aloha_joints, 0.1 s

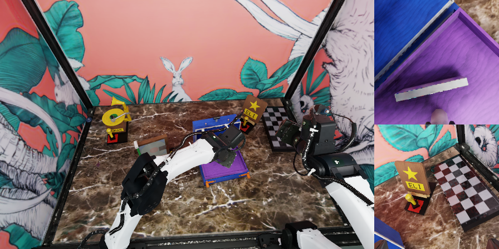R joints 6 53 57 -34 20 28, 308 -330 289, 83 -27 -48, -42 -88 -23, 77. L joints -55 124 105 -45 -9 -17, 319 -112 95, 37 -26 -89, -59 -80 -1, 16. Camera -86 54 827, 63 -3 -78, -6 -100 -1
[-0.963, 2.171, 1.833, -0.783, -0.165, -0.295, 0.17, 0.108, 0.933, 0.993, -0.594, 0.355, 0.492, 0.80]

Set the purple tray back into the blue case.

[-0.957, 2.172, 1.845, -0.772, -0.158, -0.299, 0.00, 0.108, 0.933, 0.993, -0.594, 0.355, 0.492, 0.81]
